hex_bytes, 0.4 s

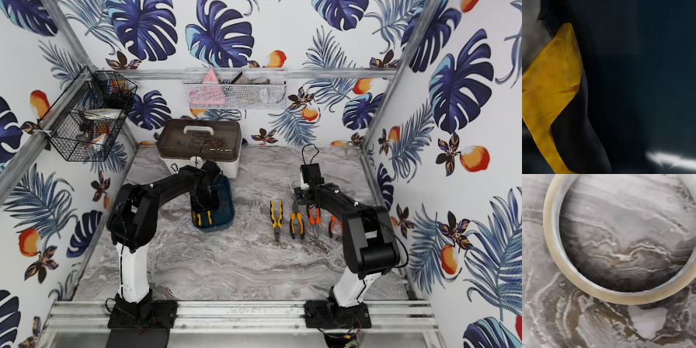R 171 819 528, -5 86 51, 99 0 11, 33. L -210 862 484, 0 100 4, 97 -1 25, 32. Camera 882, 0 79 62, 100 0 0

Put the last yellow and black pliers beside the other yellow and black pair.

8048038077FF80B7FEA9080380280880E7FF801AC3
